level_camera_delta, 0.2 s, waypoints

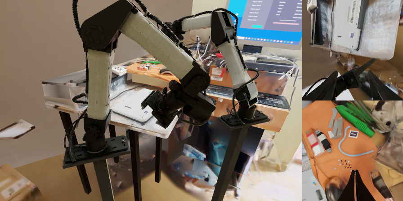R 88 277 1024, -27 89 37, 80 0 60, 3. L -1 325 495, -44 69 57, 70 66 -27, 69. Camera 421, 0 48 88, 100 0 0

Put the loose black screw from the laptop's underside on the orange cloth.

R497531509500498500497 L494500487526517510499
